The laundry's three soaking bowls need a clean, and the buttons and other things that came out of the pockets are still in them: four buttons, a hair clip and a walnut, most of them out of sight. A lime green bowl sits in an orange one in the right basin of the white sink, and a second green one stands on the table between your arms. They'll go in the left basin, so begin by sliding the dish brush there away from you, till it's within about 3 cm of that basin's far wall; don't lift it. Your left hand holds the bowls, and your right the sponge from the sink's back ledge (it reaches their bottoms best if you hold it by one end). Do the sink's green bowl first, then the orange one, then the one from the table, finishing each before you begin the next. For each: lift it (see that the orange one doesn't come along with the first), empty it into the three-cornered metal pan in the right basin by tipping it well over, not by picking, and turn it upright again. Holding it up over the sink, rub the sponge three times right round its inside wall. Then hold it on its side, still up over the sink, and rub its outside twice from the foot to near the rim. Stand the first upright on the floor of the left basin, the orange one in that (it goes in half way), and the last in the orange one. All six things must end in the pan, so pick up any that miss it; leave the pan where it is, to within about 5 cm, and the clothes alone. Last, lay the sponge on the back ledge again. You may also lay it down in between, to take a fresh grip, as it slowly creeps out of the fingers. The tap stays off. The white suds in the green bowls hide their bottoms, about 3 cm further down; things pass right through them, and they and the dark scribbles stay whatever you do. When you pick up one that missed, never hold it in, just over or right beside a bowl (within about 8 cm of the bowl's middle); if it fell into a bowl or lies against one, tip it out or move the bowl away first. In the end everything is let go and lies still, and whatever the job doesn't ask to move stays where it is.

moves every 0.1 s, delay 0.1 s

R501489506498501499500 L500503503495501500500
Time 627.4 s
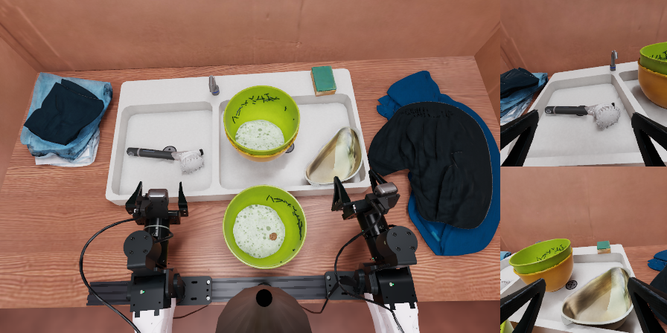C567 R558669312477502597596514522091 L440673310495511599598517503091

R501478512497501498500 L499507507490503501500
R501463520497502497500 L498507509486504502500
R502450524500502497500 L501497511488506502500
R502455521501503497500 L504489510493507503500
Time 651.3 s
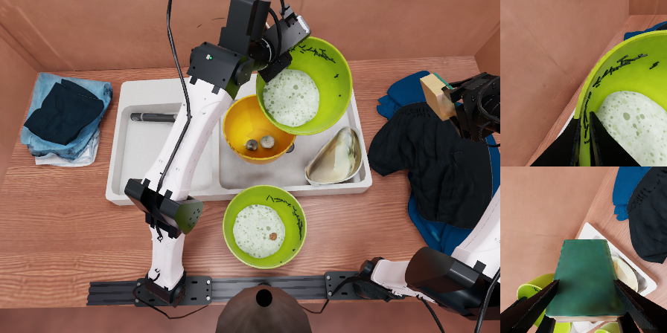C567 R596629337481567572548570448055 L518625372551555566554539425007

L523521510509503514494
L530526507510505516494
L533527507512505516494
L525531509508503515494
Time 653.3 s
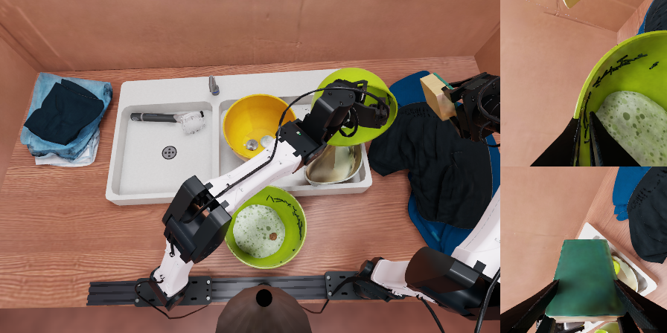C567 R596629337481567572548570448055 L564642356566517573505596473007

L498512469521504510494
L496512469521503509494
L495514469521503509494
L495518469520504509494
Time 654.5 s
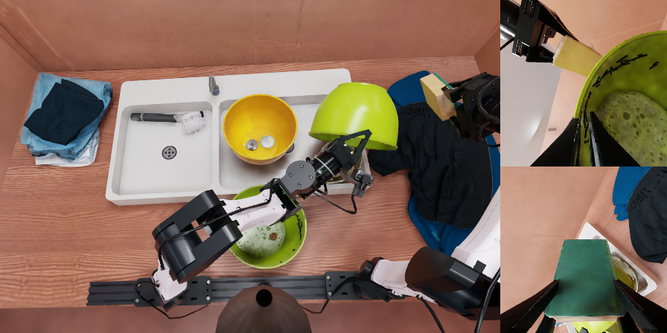C567 R596629337481567572548570448055 L561644326580474555507593535007

L497527487508501506494
L499532490506500507494
L500535493504500508494
L501537494503499508494
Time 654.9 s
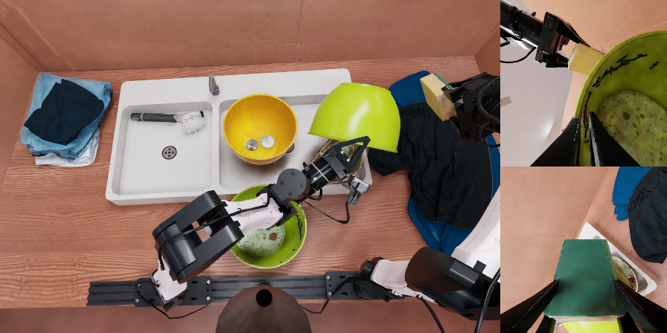C567 R596629337481567572548570448055 L559641321580465549511589545007

L501541495502499508494
L501542495502499508494
L502544497501499509494
L503543499499499510494
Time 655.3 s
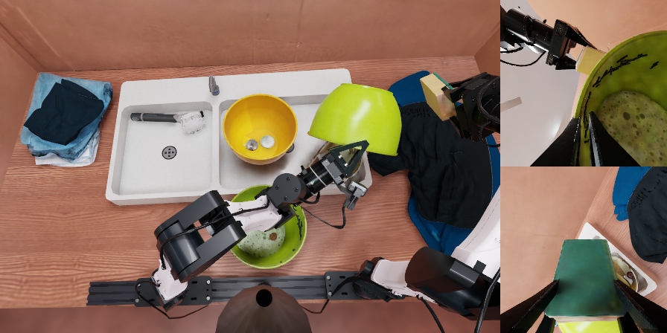C567 R596629337481567572548570448055 L558641319580461545513586550007

L504540501498498509494
L503538503498498509494
L503537503497497508494
L503537503497497508494
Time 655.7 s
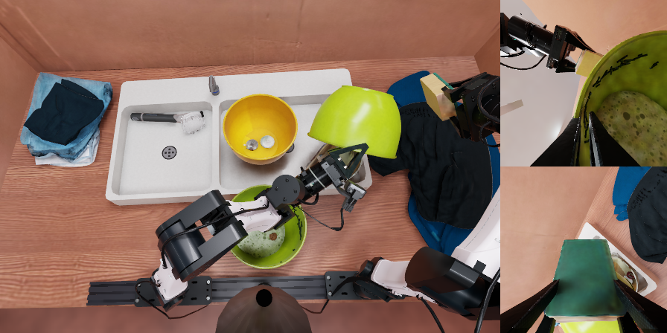C567 R596629337481567572548570448055 L558643318581462544512585551007

L502532503497497507494
L501518503499498504494
L499505503
L499499502
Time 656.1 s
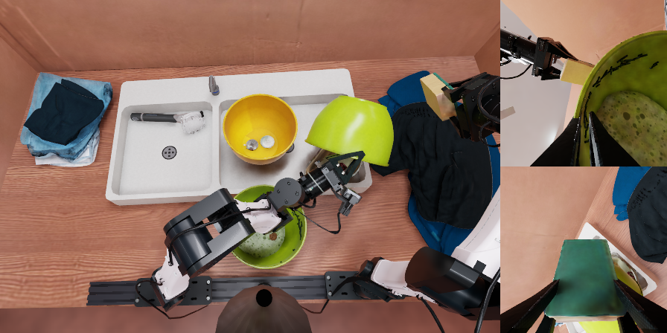C567 R596629337481567572548570448055 L559652318584469545506587549007

L499499502
L499499502
hold
hold
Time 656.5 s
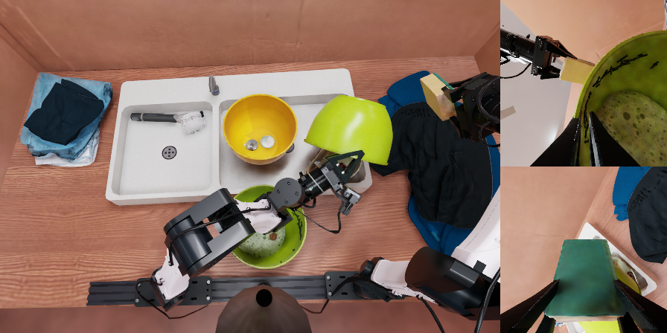C567 R596629337481567572548570448055 L559652318583469546505587550007

hold
L501498503498499500494
L502496506496498501494
L504491510493497501494
L505481513492497499494
L505465515492496496494
L504454516492496493494
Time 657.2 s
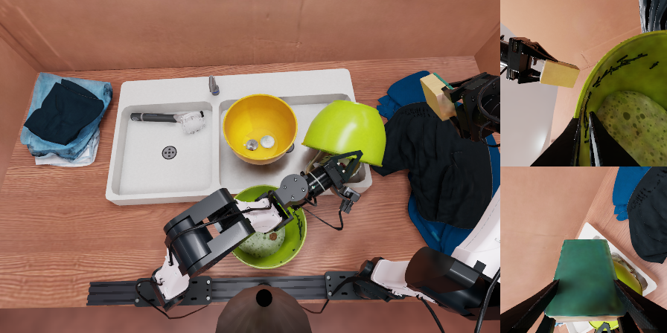C567 R596629337481567572548570448055 L561658322584481551495591541007

L502451517491495492494
L501450518491495491494
L500448519491494491494
L499447519491494490494
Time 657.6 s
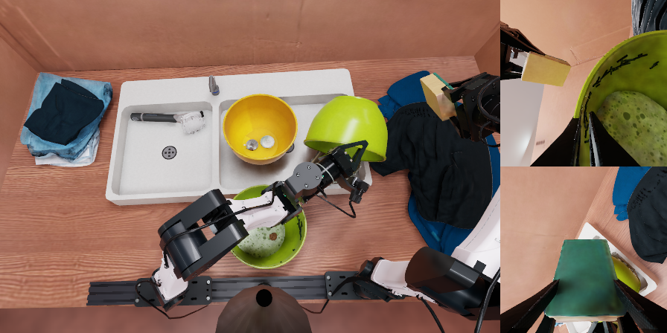C567 R596629337481567572548570448055 L564656327581491558490595529007

L497446519492494490494
L496447521492494490494
L494449522491493490494
L493449523491493489494
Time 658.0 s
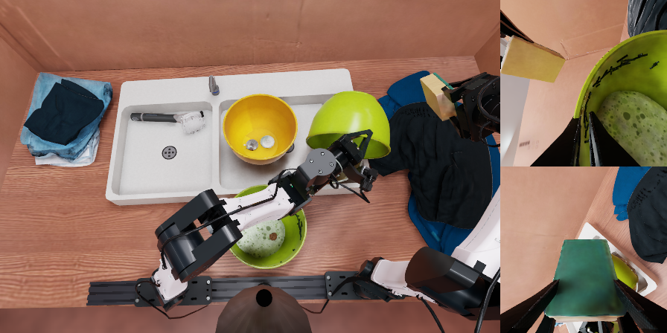C567 R596629337481567572548570448055 L566654333578501563486598516007

L493450523491493489494
L493452523492493489494
L492455523492493490494
L493461523491493490494
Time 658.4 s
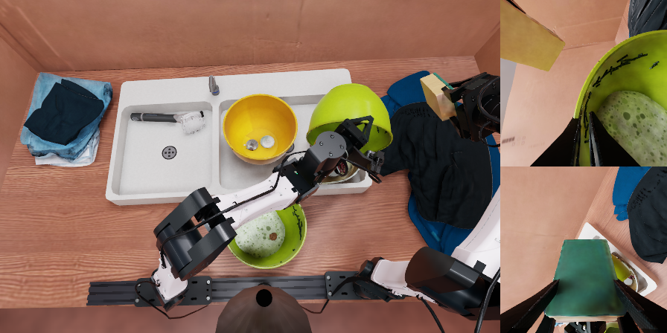C567 R596629337481567572548570448055 L566649339573508567487599503007

L493467524490493491494
L493471524489493491494
L493477523489493491494
L492483522489492491494
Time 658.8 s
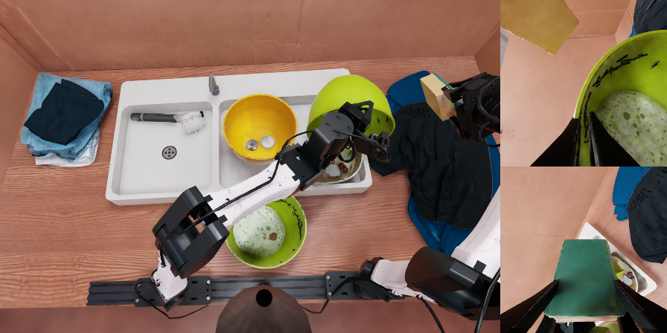C567 R596629337481567572548570448055 L565643345569513571490599492007

L490484518490492491494
L487483515490491490494
L484478512491491488494
L481475510492490487494
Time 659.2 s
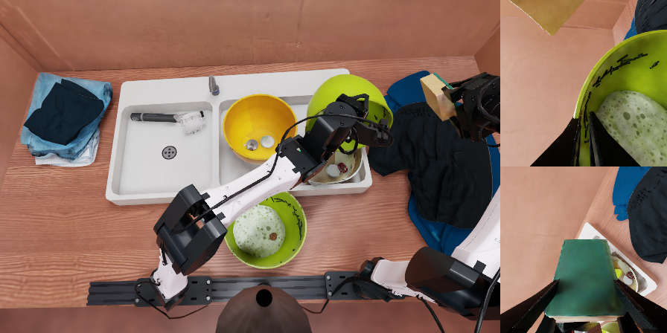C567 R596629337481567572548570448055 L563643349564519574494598481007

L479471508493490486494
L476465506494490485494
L474461504494489484494
L472457502494489484494
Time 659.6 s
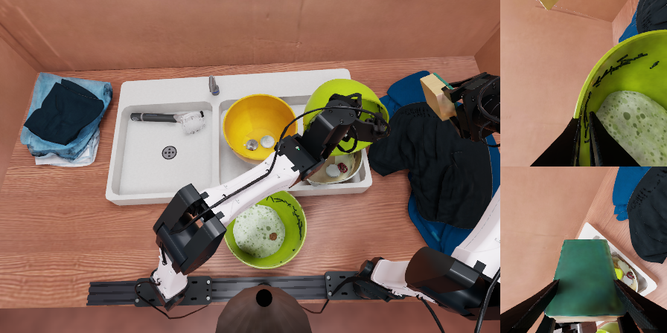C567 R596629337481567572548570448055 L560645351559522578501596471007

L470453501495489483494
L470454500495489483494
L469456500495489484494
L469460500495489484494
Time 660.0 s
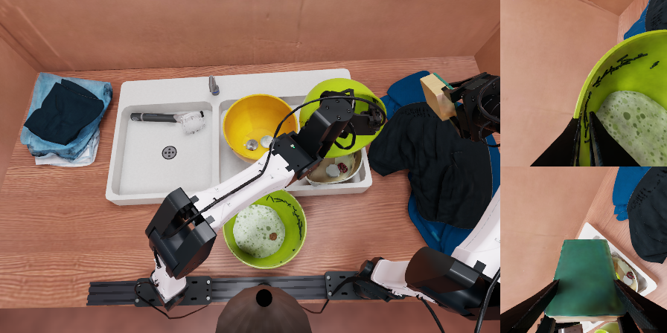C567 R596629337481567572548570448055 L554641352553524581512593465007

L469462500495489484494
L469463500495489484494
L470465499495489485494
L472467499495490486494
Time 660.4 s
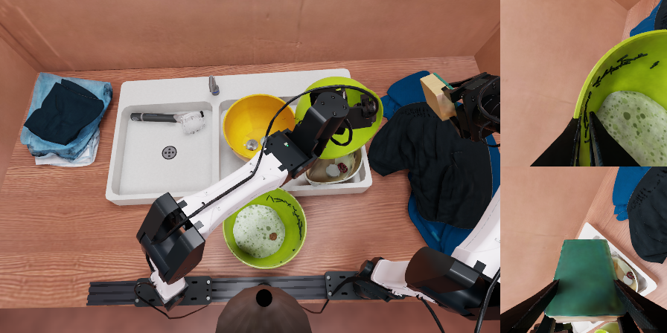C567 R596629337481567572548570448055 L549638352548525584522589461007

L475468499496491487494
L479467499499494488494
L481464499500494488494
L480464498500494488494
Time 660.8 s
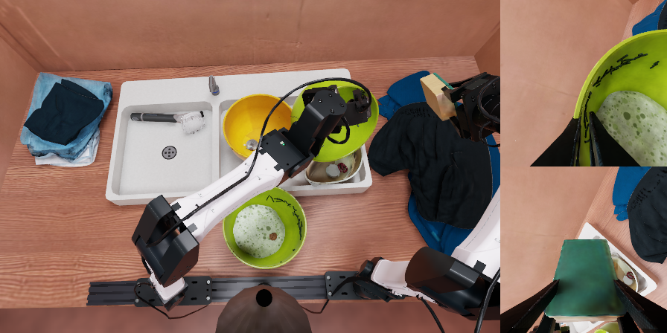C567 R596629337481567572548570448055 L545638353543528586530585457007

L479465497499494488494
L478464498499493488494
L480465498500494489494
L484465498502496490494
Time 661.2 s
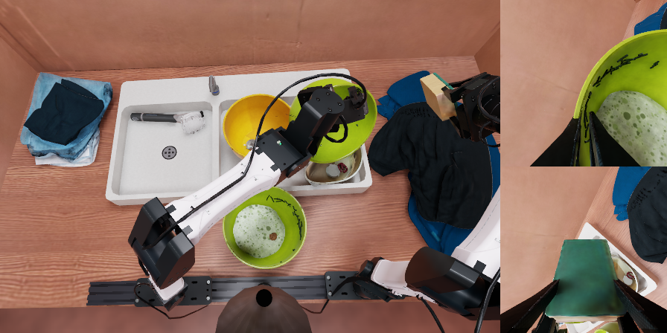C567 R596629337481567572548570448055 L542638352541530586534583455007

L486465498503497491494
L487466498503497492494
L487467498503497492494
L487467498503497492494
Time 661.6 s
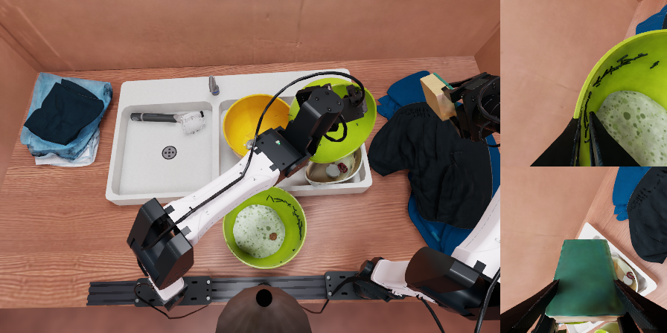C567 R596629337481567572548570448055 L541637353540530587537581455007

L489470498503498493494
L493479499502499495494
L499491500
hold
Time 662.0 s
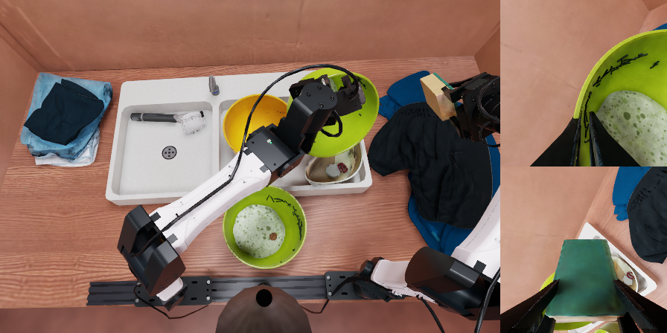C567 R596629337481567572548570448055 L538628352540524588543580458007

L502504500
L502503501
L502503501
L502503501
L502503501
L502503500
L502503500
L502504501
L502503500
L496502500497498498494
L489501500495495496494
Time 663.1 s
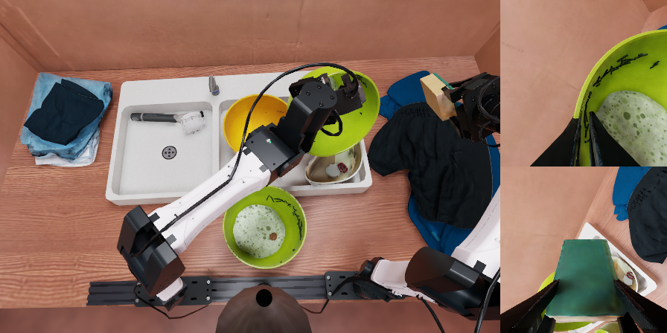C567 R596629337481567572548570447055 L538628352540525588544580458007

L484499500494493493494
L480494500494491491494
L476490499495490489494
L475485498495489488494
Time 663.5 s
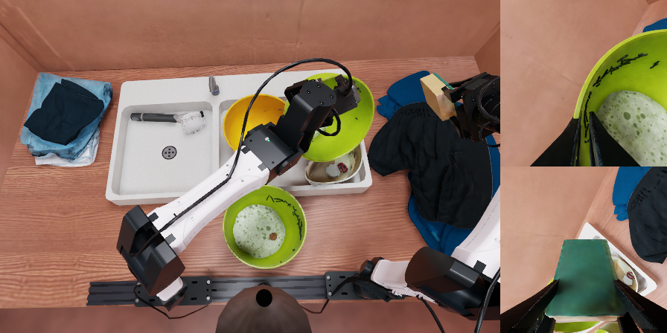C567 R596629337481567572548570447055 L535632352536532588547575453007

L473482496496489487494
L473481495496489487494
L473482495496489487494
L473484495496489487494
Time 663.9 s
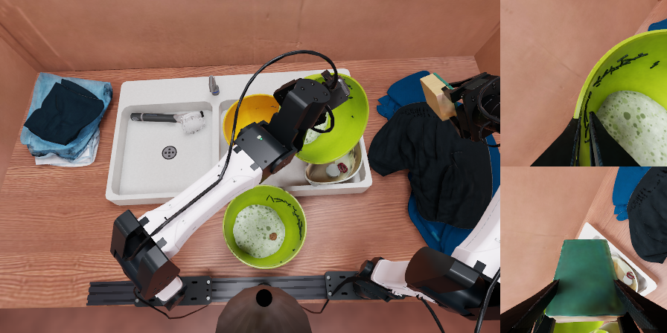C567 R596629337481567572548570447055 L529632352531536588557567453007

L474486496496489487494
L474487495496489487494
L474489495495489488494
L474490494495489488494
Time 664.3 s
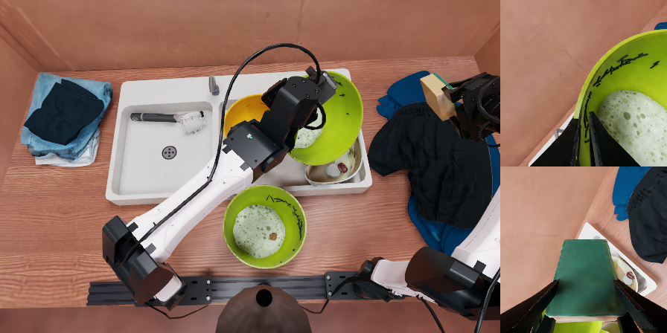C567 R596629337481567572548570447055 L522632351525540588567558454007

L475491495496489488494
R499500500 L475490494496489487494
R497500499 L475493493496489488494
R494500499 L475495493495489488494
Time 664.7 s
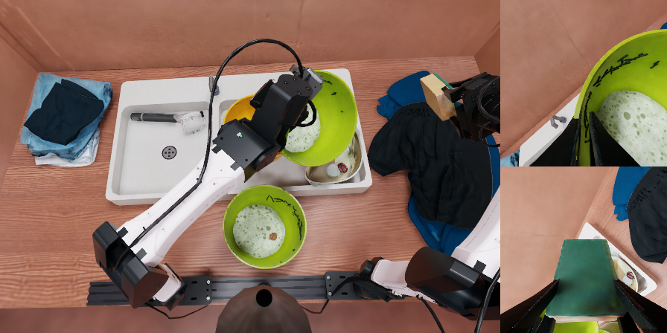C567 R596629337481567572548570447055 L516632350521545587576549456007

R484499496498500502490 L476498493495489489494
R475498493497500503490 L476501493495490489494
R462497489496500504490 L478501492495490489494
R456493485497500504490 L478504491494491490494
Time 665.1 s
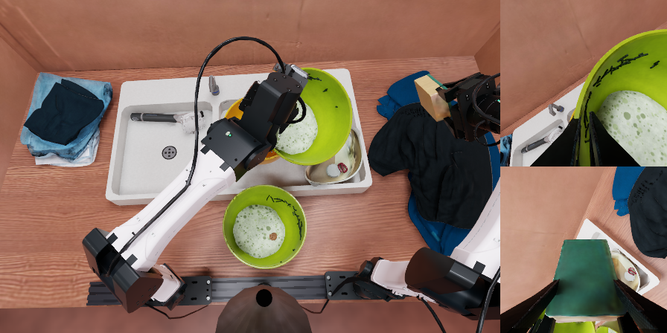C567 R592629337479568570546570446055 L510632349517549586584539462007

R463495485497501504490 L482507492495493492494
R464498485495502505490 L484509492495494493494
R462502486493503506490 L484512491494494493494
R464503488493503506490 L485512491494494494494
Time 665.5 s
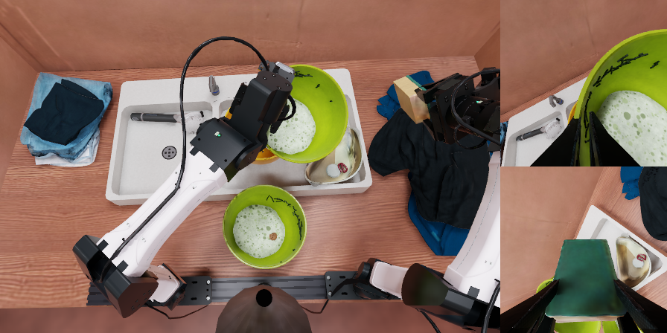C567 R579626334475568568544571445055 L505632348514551585589531467007

R464501486494503505490 L485513491494494494494
R463501485494504505490 L484514490493494493494
R466501485495504505490 L485514490493494494494
R466501485494504505490 L485513490494494493494
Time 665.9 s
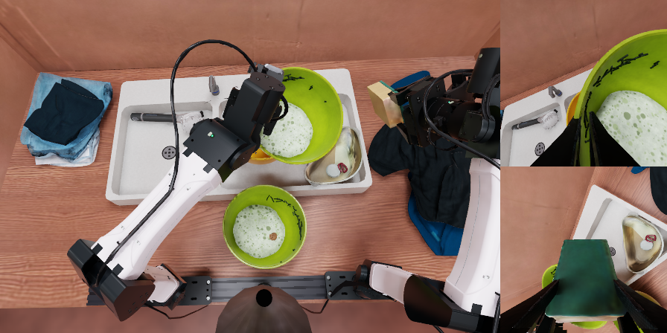C567 R565625331470570565541571442055 L501634346512555583592524471007

R465502485493504505490 L485514490494494493494
R467501487493504505490 L485515489494494494494
R468498487495505505490 L485515489493494494494
R466494487496505505490 L485516489493494493494
